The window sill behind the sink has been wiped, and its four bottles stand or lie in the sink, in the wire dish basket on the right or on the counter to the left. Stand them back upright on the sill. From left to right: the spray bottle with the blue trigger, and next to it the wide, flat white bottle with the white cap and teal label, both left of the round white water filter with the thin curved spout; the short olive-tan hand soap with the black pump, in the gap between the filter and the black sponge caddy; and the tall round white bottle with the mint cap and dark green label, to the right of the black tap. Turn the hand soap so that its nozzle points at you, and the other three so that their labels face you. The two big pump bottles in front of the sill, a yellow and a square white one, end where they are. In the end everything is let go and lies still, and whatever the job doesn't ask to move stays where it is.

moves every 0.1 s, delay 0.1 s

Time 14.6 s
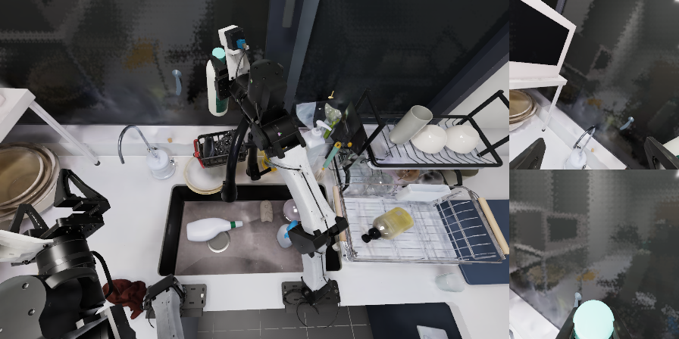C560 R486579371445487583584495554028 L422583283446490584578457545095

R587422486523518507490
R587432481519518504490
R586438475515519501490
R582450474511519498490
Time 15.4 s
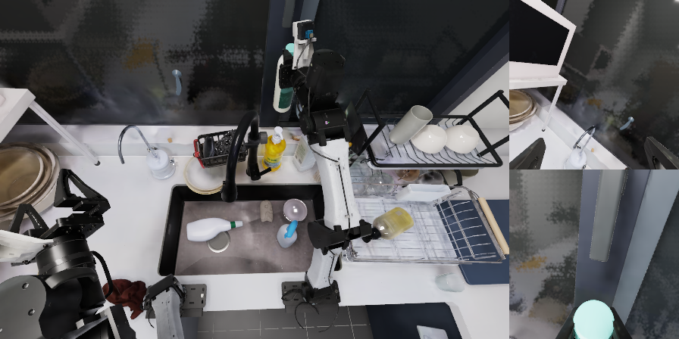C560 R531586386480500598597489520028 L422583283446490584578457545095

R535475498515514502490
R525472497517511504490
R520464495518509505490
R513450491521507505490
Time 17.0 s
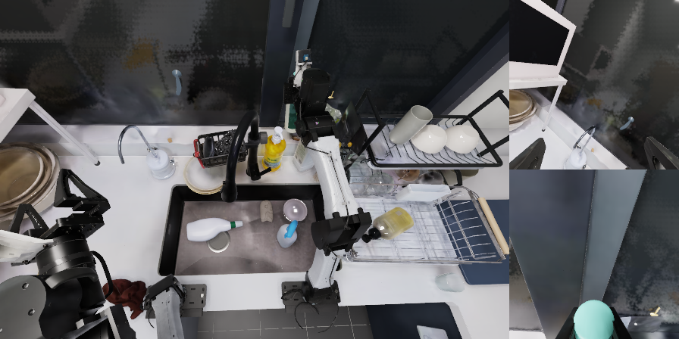C560 R541611397499516599599488503028 L422583283446490584578457545095

R513422477527508509490
R509426481526507507490
R507428483526507506490
R507440489525506505490
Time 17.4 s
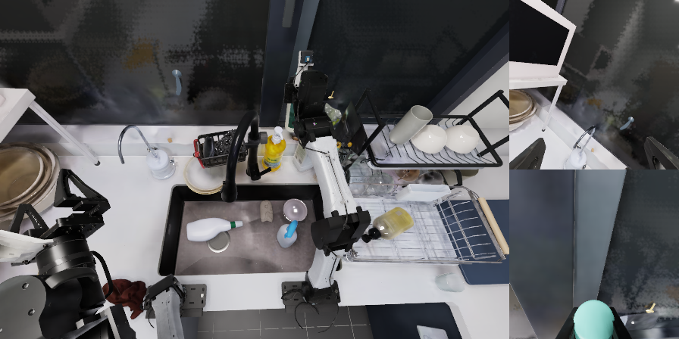C560 R543612397505514599599491496028 L422583283446490584578457545095

R507456496523505504490
R504473503520505507490
R502480507519505510490
R498477509521504513490
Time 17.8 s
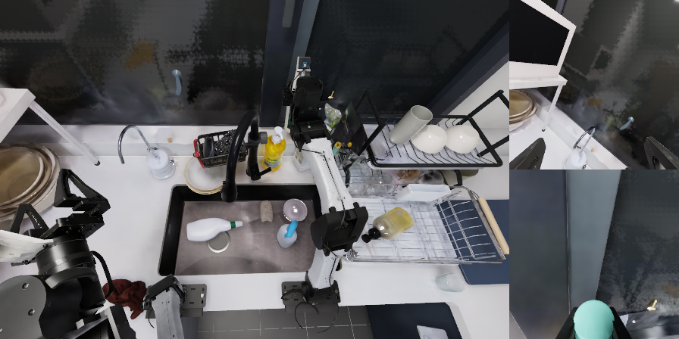C560 R544619400510513599599492491028 L422583283446490584578457545095

R494476508522503514490
R494473503521501512490
R496468498520501509490
R498468497518501506490
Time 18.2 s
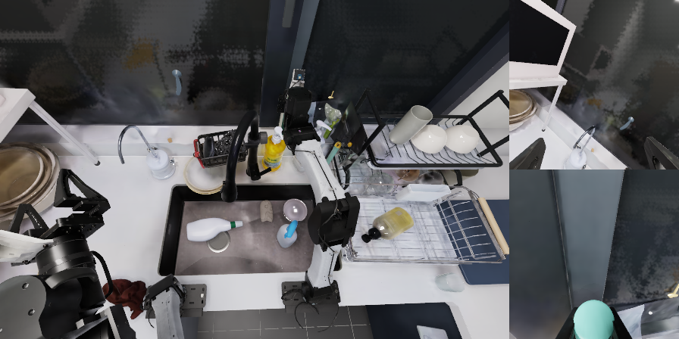C560 R543633405512516598599498489028 L422583283446490584578457545095

R499471498515501504490
R499480500510500502490
R498492502505500501490
R497510502498499499490
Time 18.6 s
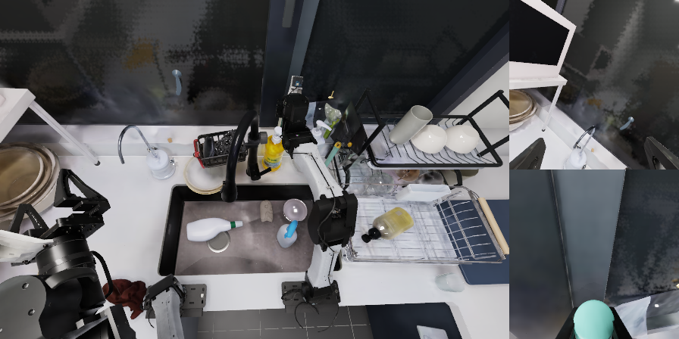C560 R543638405512517598599499488028 L422583283446490584578457545095

R497528502492499498490
R497527502492499498490
R497527502493499498490
R497526502493499498490
R497526502493499498490
R497526502492499498490
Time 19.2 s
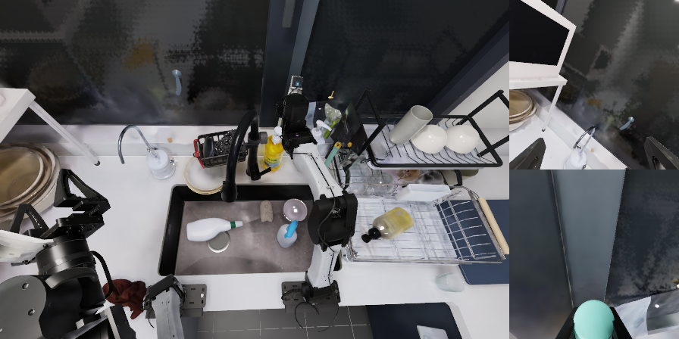C560 R543638405512517598599499488028 L422583283446490584578457545095

R497526502492499498490
R497526502492499498490
R497526502492499498490
R497526502492499498490
R497526502492499498490
R497525502493499498490
R497500500500499500539
R496474498507499501539
R496474498507499501532
R497463496510499501500
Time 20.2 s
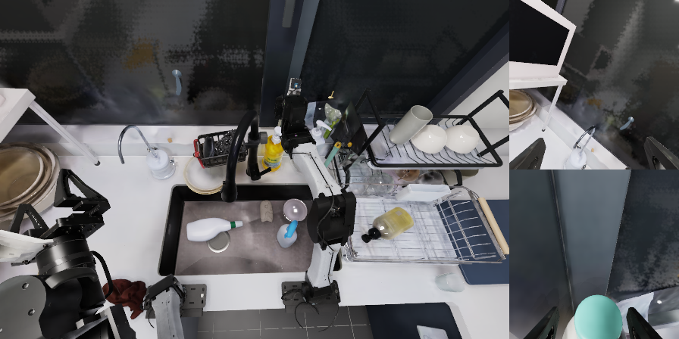C560 R542642406512520597599498489065 L422583283446490584578457545095

R495458487511499502500
R493456478512499502500
R493457461510499503500
R495452446509500504500
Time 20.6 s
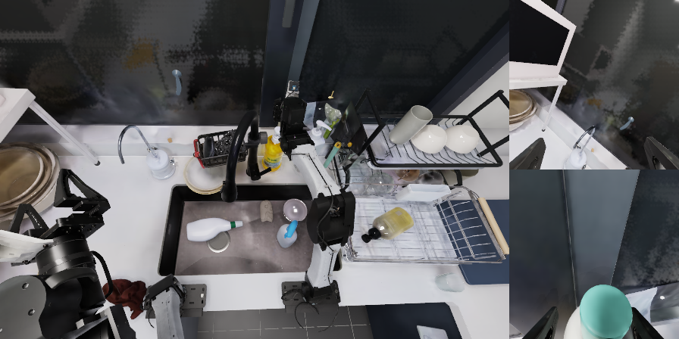C560 R541645404511522597599497489066 L422583283446490584578457545095

R498461435500499507500
R503473431491499510500
R513489429483501513500
R518506428476502515500
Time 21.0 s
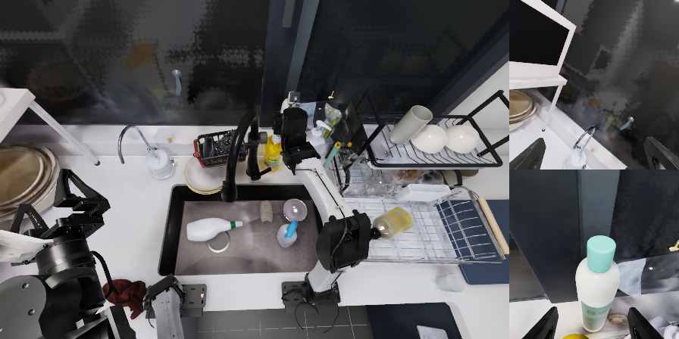C560 R540644386508532594600499492066 L422583283446490584578457545095

R518522428471503515500
R517532428467504515500
R515537429465505514500
R512537429464505514500
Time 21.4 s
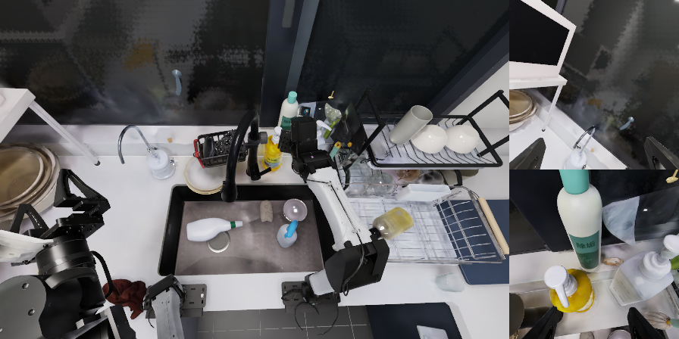C560 R544654367505562578599507488066 L422583283446490584578457545095

R509537429462506514500
R508536430461507514500
R506534430460508514500
R504537429458508514500
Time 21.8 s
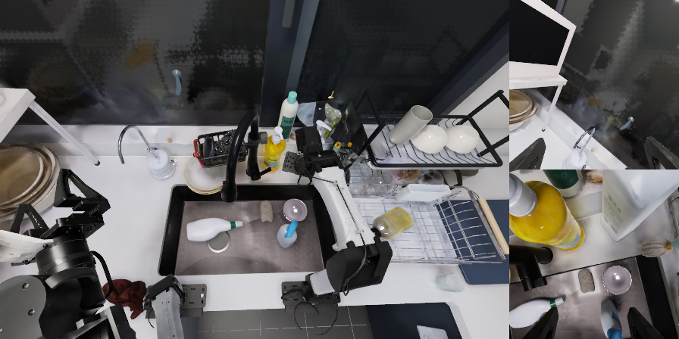C560 R548672346501590543597510478066 L422583283446490584578457545095

R502537425455509513500
R501536423454509513500
R500532425455509512500
R500529429457508511500
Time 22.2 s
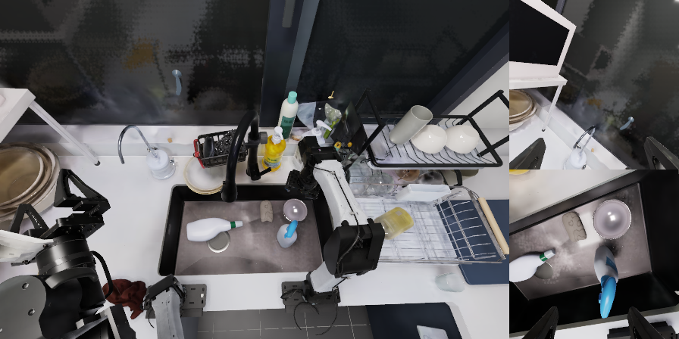C560 R551687325493600496594505466066 L422583283446490584578457545095

R497523446469507509500
R496520461479505507500
R495514479492503504500
R496511493501502503500
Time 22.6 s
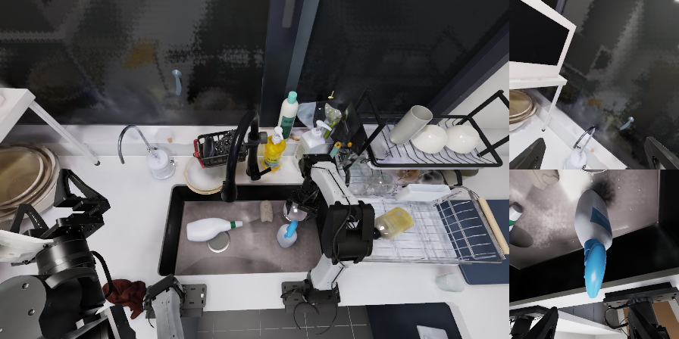C560 R551699308485591461591497459066 L422583283446490584578457545095

R498504502505502502500
R499499506506502501500
R499494507506501501500
R499493505505501501500
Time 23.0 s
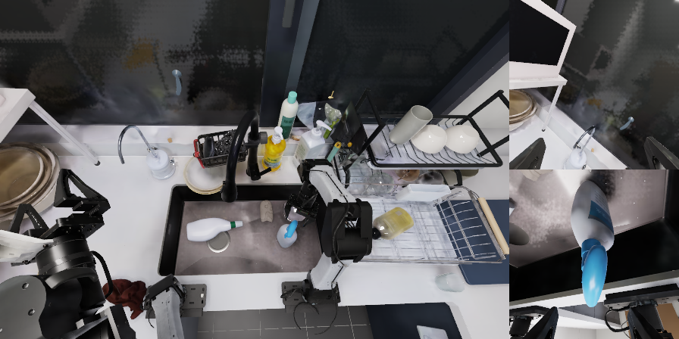C560 R550703307484590459591498459066 L422583283446490584578457545095

R500492504505501501500
R500492504504501500500
R500492503504501500500
R500491503504501500500
R501492503504501500500
R501492503504501500500
R501492503504501500500
R501492503504501500500
R500491503504501500500
R500492503504501500500
R500492503504501501500
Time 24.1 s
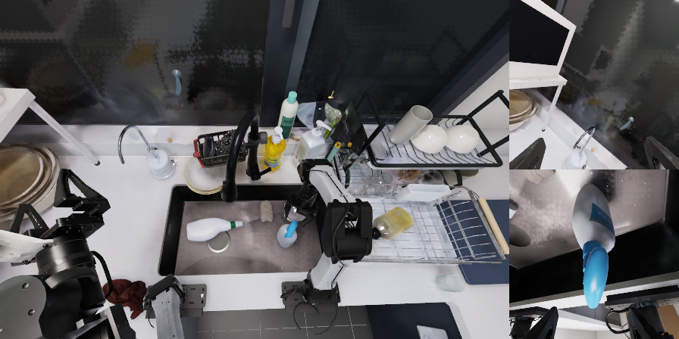C560 R550703307483590460591498458066 L422583283446490584578457545095

R500492503504501501500
R500493503504500501500
R500493502504500500500
R500493502503500500500
R500493502503500500500
R500493502503501500500
R500493502503501500500
R500493502503500500500
R500493502503500501500
R500493502503500501500
R501498503506503500500
R501502503508506500500
R499512500510507500500
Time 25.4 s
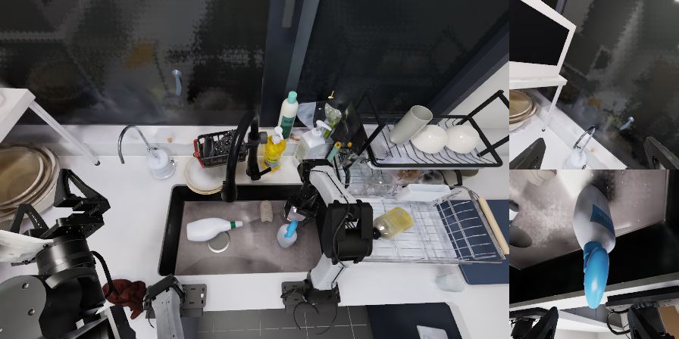C560 R550703307483591462590499457066 L422583283446490584578457545095

R497520499510508501500
R494525499507506501500
R493526500505503501500
R494520504504502500500
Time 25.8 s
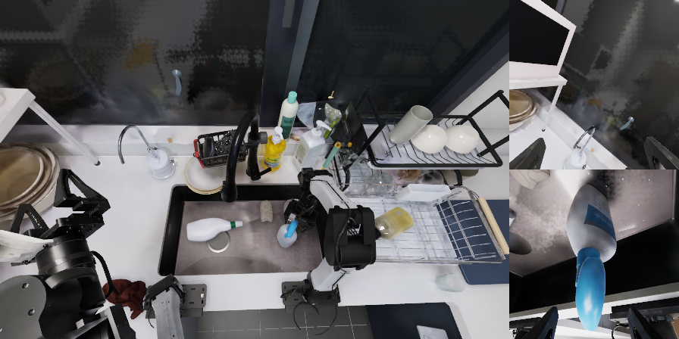C560 R550710303481592466588500452066 L422583283446490584578457545095

R496517503
R496510503
R497506502
R497502503
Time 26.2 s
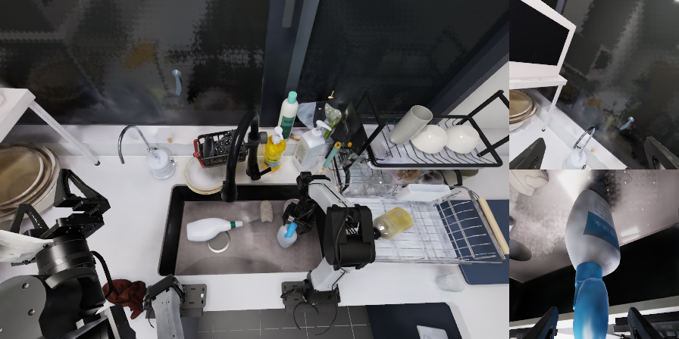C560 R549715303481593468587501450066 L422583283446490584578457545095

R497501502
R497501501
R497501501
R497500500
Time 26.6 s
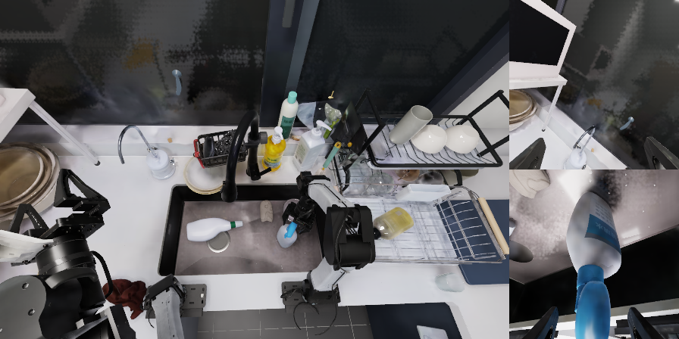C560 R549715304481593469587501450066 L422583283446490584578457545095

R497500500
R497500500
R497500500
R497500500
R497500500
R498500500
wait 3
R500501500500500500460
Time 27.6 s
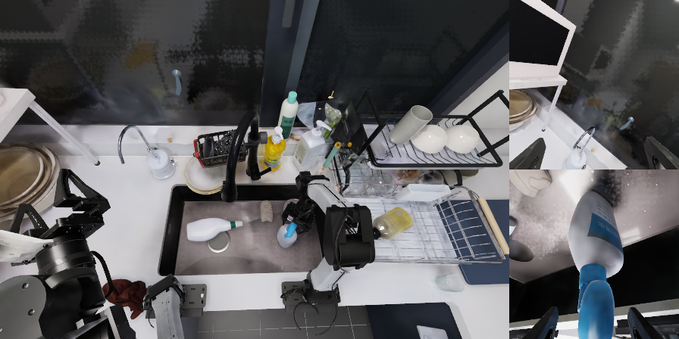C560 R549715304481593469587501450066 L422583283446490584578457545095

R500501500500500500460
R500500500500500500460
R500500500499499500471
R500500500499499500472
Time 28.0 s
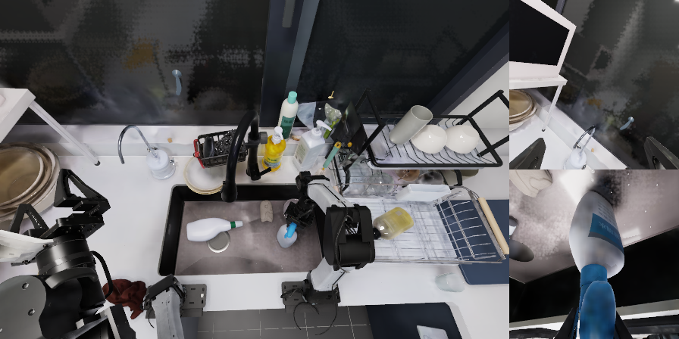C560 R549715304480593469587502450030 L422583283446490584578457545095

R500500500499500500472
hold
hold
hold
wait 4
